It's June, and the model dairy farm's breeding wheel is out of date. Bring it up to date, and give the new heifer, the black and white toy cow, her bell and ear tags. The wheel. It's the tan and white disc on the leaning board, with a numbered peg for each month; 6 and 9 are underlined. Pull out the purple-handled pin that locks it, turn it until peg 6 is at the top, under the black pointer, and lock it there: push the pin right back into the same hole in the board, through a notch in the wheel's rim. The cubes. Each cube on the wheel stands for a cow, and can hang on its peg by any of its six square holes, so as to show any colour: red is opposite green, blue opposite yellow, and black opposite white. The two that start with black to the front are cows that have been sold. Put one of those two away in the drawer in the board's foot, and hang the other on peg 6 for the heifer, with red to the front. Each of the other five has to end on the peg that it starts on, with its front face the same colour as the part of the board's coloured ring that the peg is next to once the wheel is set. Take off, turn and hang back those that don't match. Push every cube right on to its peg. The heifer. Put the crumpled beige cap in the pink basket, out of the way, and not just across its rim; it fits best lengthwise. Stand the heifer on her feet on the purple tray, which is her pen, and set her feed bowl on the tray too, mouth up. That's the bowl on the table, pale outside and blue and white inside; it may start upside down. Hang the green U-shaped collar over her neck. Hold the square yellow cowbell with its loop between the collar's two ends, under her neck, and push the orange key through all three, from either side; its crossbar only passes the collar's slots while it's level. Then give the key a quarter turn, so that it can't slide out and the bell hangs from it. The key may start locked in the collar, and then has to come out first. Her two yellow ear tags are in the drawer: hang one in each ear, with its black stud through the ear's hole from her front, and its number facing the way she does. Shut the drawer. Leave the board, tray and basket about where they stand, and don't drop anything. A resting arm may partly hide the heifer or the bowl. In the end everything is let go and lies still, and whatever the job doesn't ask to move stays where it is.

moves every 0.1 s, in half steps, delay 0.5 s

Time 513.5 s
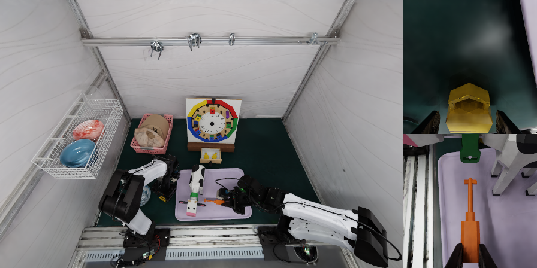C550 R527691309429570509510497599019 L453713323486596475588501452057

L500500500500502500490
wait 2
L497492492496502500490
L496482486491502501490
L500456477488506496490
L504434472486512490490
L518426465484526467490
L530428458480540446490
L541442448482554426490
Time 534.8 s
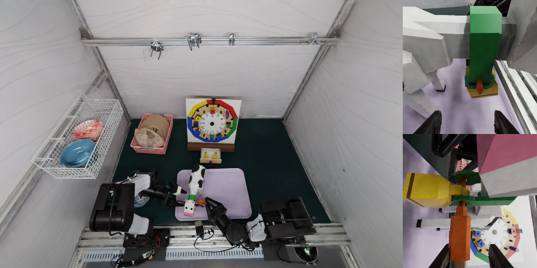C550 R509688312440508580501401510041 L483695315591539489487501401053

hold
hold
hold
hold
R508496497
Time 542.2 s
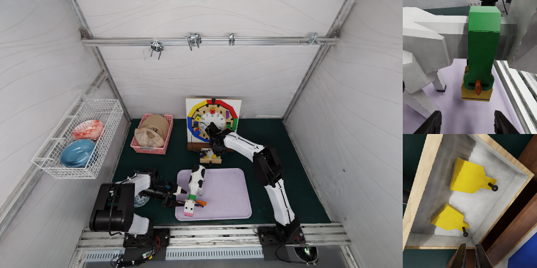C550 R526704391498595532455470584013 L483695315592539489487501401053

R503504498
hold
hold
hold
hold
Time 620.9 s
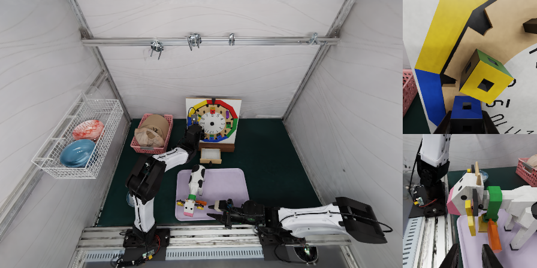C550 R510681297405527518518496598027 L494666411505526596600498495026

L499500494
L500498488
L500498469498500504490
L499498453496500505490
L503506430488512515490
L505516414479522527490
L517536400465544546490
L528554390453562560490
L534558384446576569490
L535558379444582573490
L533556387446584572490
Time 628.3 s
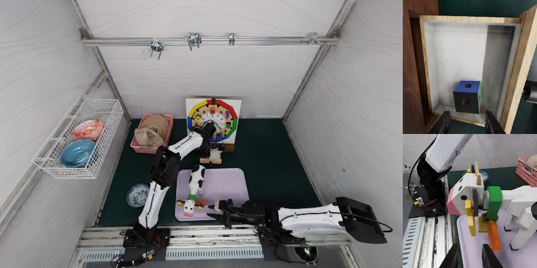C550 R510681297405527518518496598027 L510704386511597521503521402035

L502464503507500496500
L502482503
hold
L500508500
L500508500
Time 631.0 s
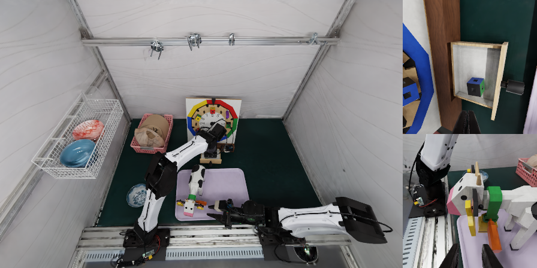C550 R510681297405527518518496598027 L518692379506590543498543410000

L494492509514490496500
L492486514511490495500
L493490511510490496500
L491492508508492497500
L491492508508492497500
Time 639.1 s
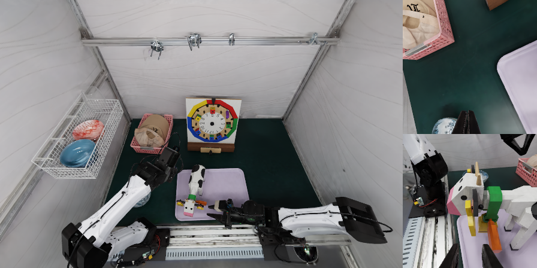C550 R510681297405527518518496598027 L458671343486583554589534470000

L469558462469450500500
L481580481483468499500
L487578475487484501500
L489566467488492503500
L493534474493496504500
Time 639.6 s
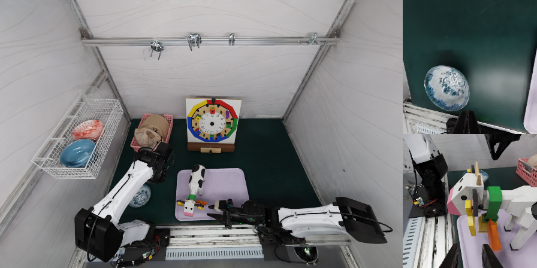C550 R510681297405527518518496598027 L443680331471595508595529509000

L494516480
L495506484
L494504480
L493504478495498503500
L492502476493498504500
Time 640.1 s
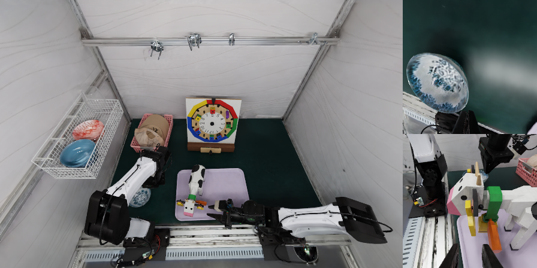C550 R510681297405527518518496598027 L440693328470595493594531517000

L494500480495498503500
L495498484
L495496489
L497496492
L498496497
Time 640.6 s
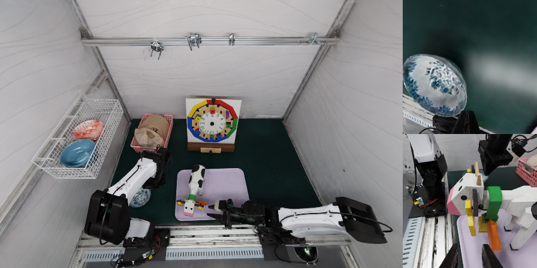C550 R510681297405527518518496598027 L440694328470595494593531518000

hold
hold
hold
hold
L499504506502502499526
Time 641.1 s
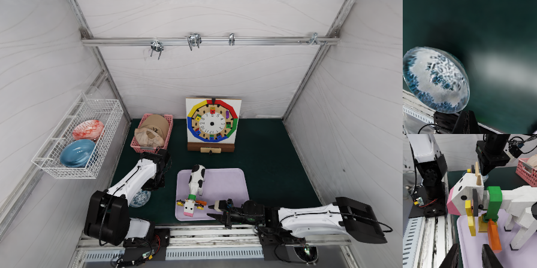C550 R510681297405527518518496598027 L440694326469595491593532519000

L499510510504502500526
L496522512506500499518
L493534516508500497500
L491540515508500497500
L490540518508500497500
L493530519508502497500
L493526519506500499500
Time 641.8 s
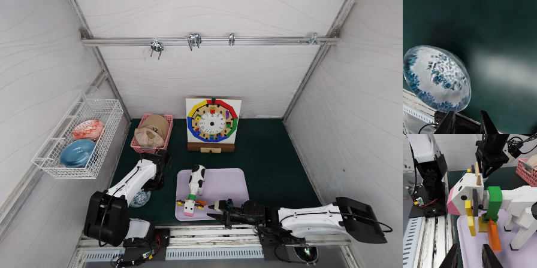C550 R510681297405527518518496598027 L439695326469595491593532519025

L493524516
L493524511
L494524509
L496518509
L495516508500502500500
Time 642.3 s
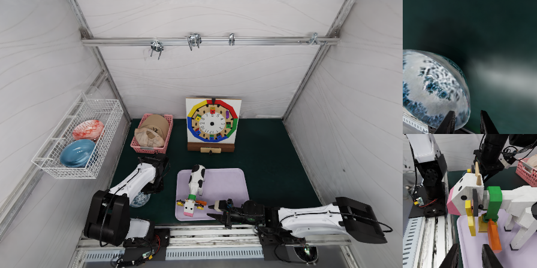C550 R510681297405527518518496598027 L437701325469595492592532521025

L495514503497500499500
L494516499496500500500
L496512500
L497510502
L499506506
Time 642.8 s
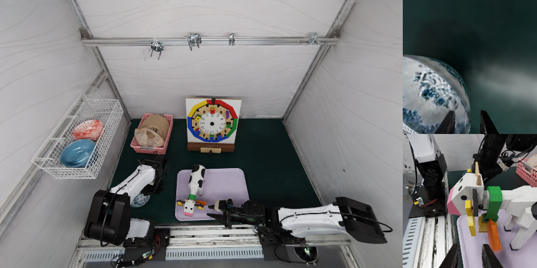C550 R510681297405527518518496598027 L436704325469595493592531522025

L499506506
L499506506
L499506506
L499506506
L500504504
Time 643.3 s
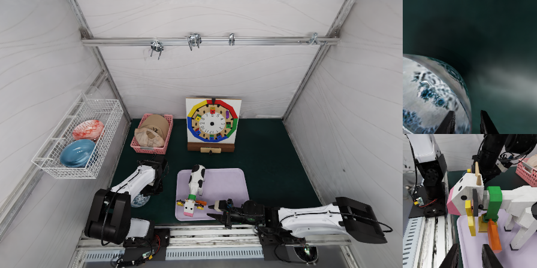C550 R510681297405527518518496598027 L435706324469595492592532523025

hold
hold
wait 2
R513510499499500494500 L500500500500500500475
R526520496497500488500 L500500500500500500475
R548520498497502483500 L500500500500500500491
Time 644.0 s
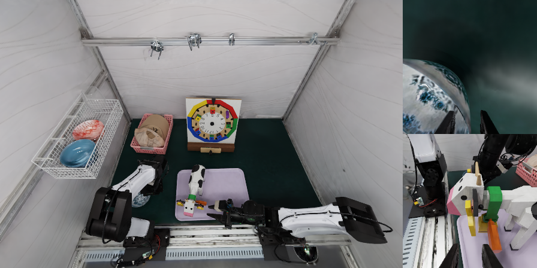C550 R510681297405527518518496598027 L435706325469595492592532522025

R567524501497504480500 L502502496
R571522531497514476500 L501494487494498499500
R568524559496522472500 L500484481490498499500
R565522596493534467500 L500456474488498500496
R560502611493538469500 L499428468484500501496
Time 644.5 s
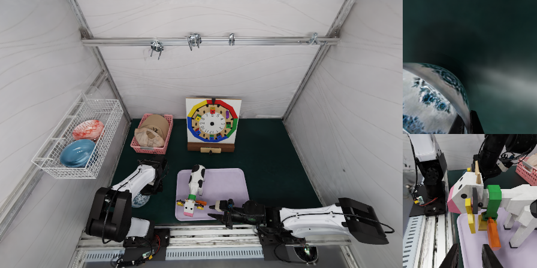C550 R511680297406528518518496598027 L435706326468594492592533521005

R569486617492540472500 L503396486492506503496
R576482613489540474500 L510378501499514503496
R590488602486540474500 L531378523505534504496
R598490592481540474500 L549386538506550506496
R612488576479540478500 L565396551509566506496
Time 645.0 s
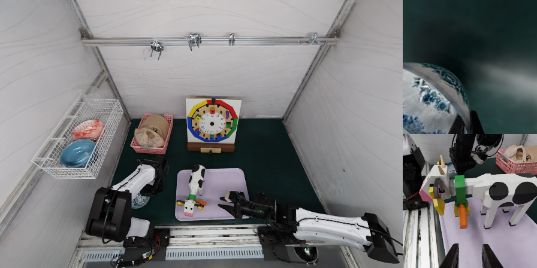C550 R523677308412535533533495594027 L435705324469594488592533520005

R618486568476540480500 L569400558511572510496
R626484551475540483500 L573404563510576513496
R628484538473540486500 L574404565510578513496
R625480526476540492500 L576402568514578510496
R620480519477540493500 L578402569516578511496
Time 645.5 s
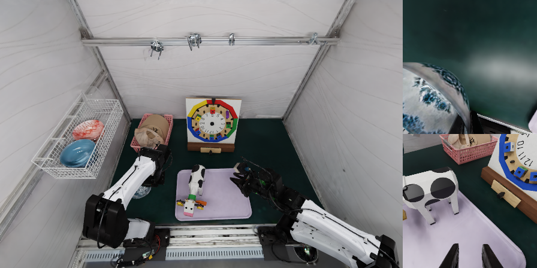C550 R540671334434547558563494577027 L443685330470595498595530506005

R590482512483528496500 L590414561517578508496
R563484510490520499500 L602426557517578508496
R527492502494508501500 L616448543514578508496
R509496499 L628462535516576507496
R500494496 L637472530515578505496
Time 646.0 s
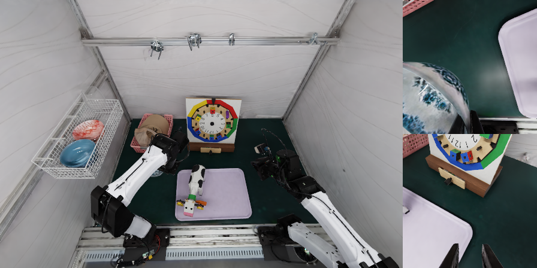C550 R570663349464560572588495548027 L463666344474594521586532460005

R498494497 L644474530515578502496
R500494496 L648474530516578499496
R501494497 L653474527515580498496
R501494497 L655474521514578496496
R499494498 L655474518513576494496
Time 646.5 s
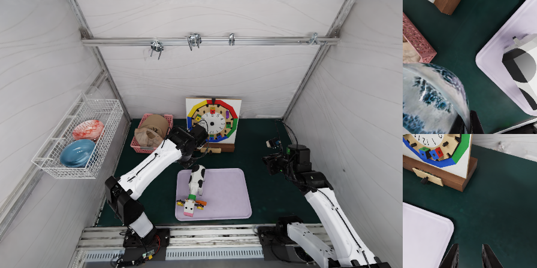C550 R577662351472563573592496539027 L486660350485593534556536425005

R499496498 L642486505513564490496
L630498492513554487496
L605522465511540488496
L590540448509530487496
L575564432505524492496
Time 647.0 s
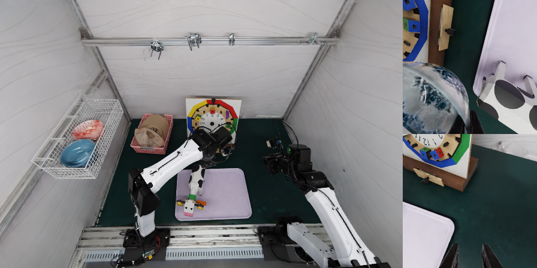C550 R577661351471563572592497539027 L510661352497592538518538409005

L567560423504520491496
L567552423503520486496
L569548422502518485496
L565546424502516485496
L564546425501516487496
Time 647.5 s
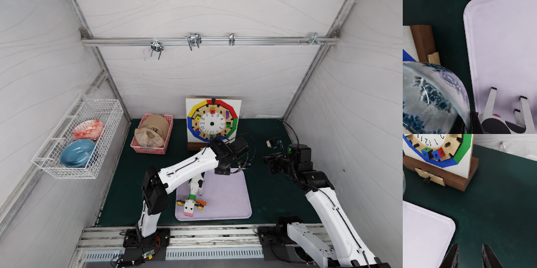C550 R577661350471563572592497540027 L529675342505593535487536407005

L552538439501512490496
L539532457500508493496
L529514479500502493496
L523500495502500492496
L523490502503498489496
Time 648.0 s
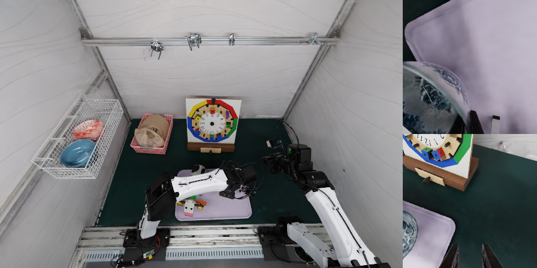C550 R577661350471563572592497540027 L536691324505595531471531409005

L523486502504498488496
L523486502504498488496
L523486502503498489496
L518488503504500491496
L514488503503500493496
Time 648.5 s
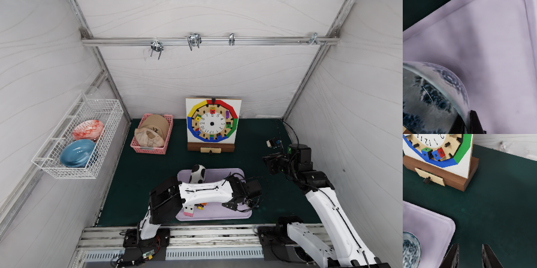C550 R577661350471563572592497540027 L538697318504596529466529410005

L511488503501500494496
L507490503
L506490501
L506490501
L506490501
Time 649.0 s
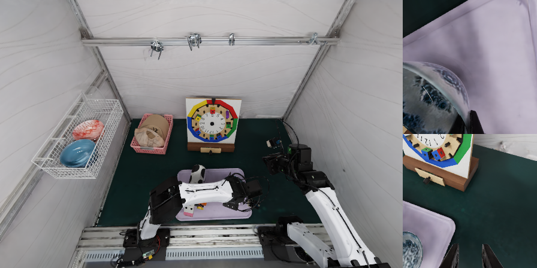C550 R577661350471563572592497540027 L540697318507595530468531410005

L503492501
L500496500
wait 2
L503504501503500498496
L508510505507500496496
L508520505510498496496
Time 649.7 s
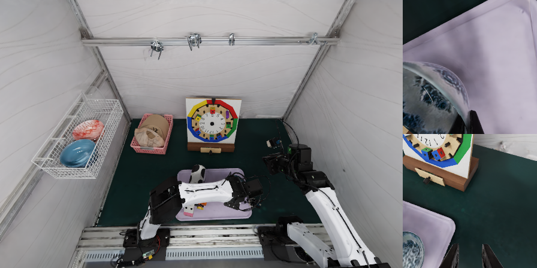C550 R577661350471563572592497540027 L541696318509595530469532410005

L505532504511498498496
L501536502510498501496
L497536499507500503496
L496534500505500504496
L491538501503500505496
L490538499503500508496
L487538499501500509496
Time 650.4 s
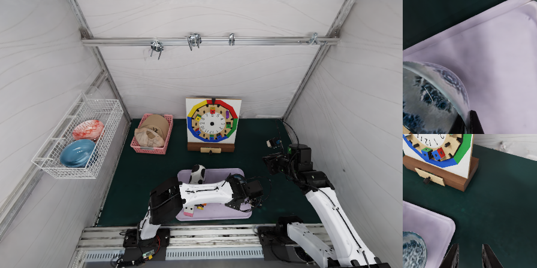C550 R577661350471563572592497540027 L542698319511593534470536411005

L486536497502500511496
L485536498501500509496
L485536498500500512496
L485534498499500510496
L487532499501500509496
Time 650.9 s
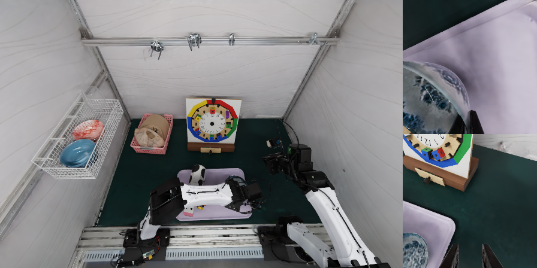C550 R577661350471563572592497540027 L543699319512593535470537412005

L487530499501500509496
L487530499501500509496
L488528500501500509496
L493518500
L497506499
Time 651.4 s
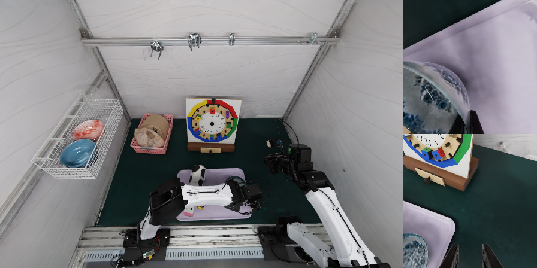C550 R577661350471563572592497540027 L543700318512593535470537412005

L498504501
L498504501
hold
hold
hold
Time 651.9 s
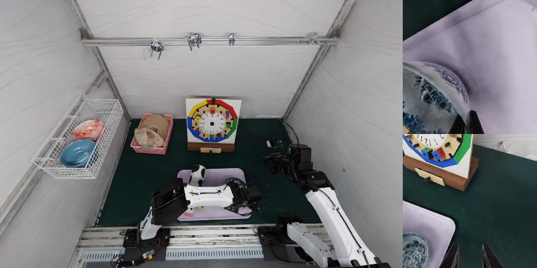C550 R577661350471563572592497540027 L541703318508593535469536412005

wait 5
R500500500500500500472 L501502497497500499522
R500500500502500499472 L501502497497500499522
R500500500502500499490 L499502498498500501517
L497500495
L495500496
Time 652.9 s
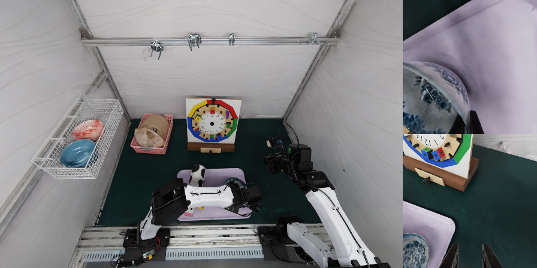C550 R577661350471563572592497540027 L541703318508593536468537412005

R498502497 L495500496
R498502497 L489494493
R498504497 L484488489497498507500
R494508513504498491500 L478468483497498507500
R489514528508496479500 L476446477497498507500
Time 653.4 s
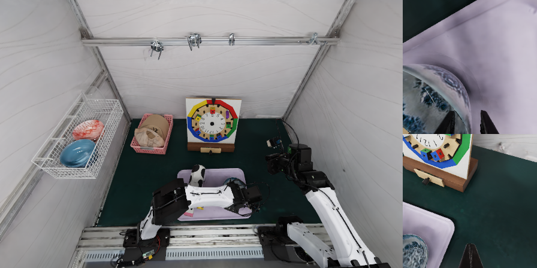C550 R578660351471562573592497539000 L542704318509593536469537412025

R460536553511486460500 L479418478497496499500
R440558570511478446500 L483392480499494494500
R421586580506472437500 L467372497495482484500
R418594580505470433500 L457364515493474478500
R417592578507466432500 L436372538491462470500
R416582576510464433500 L420382557489454464500
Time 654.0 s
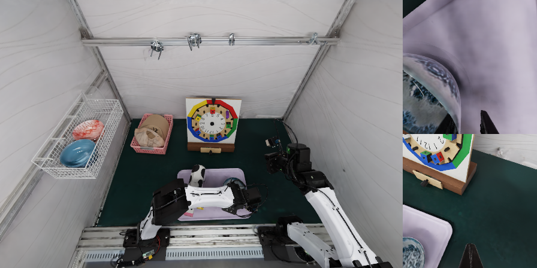C550 R576659353473561575591490541000 L538704316502594534468533411025

R413572580511462434500 L404400569490448461500
R409568581511462434500 L393418570490446461500
R408570579508460434500 L389430567490448461500
R410576575505460433500 L391434568492450460500
R416580569502462435500 L398434571498450459500
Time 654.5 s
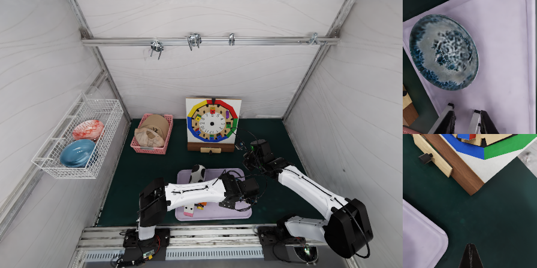C550 R558680365481573566568461562000 L531684319507594532483533407025

R420582564500464436500 L405434574501452457500
R437566546501472452500 L413454576507456458500
R456552528498482466500 L416472576510460459500
R484532508496492479500 L432494554508470471500
R494520501495498489500 L451500535507478481500
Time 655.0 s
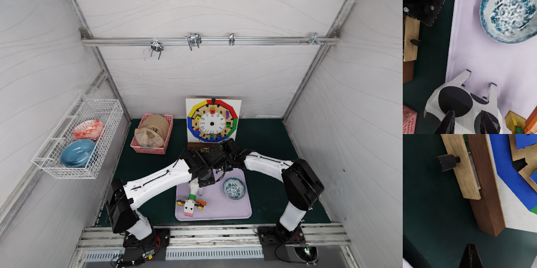C550 R536699382495577563523439576000 L505669337515593533530527409025

R503518493495500492500 L483490518508492486500
R505522490494500490500 L499482510509498487500
R507522489494500490500 L505474508511500488500
R507524489492500491500 L506472506513500490500
R504524488493498493500 L505474504511500491500
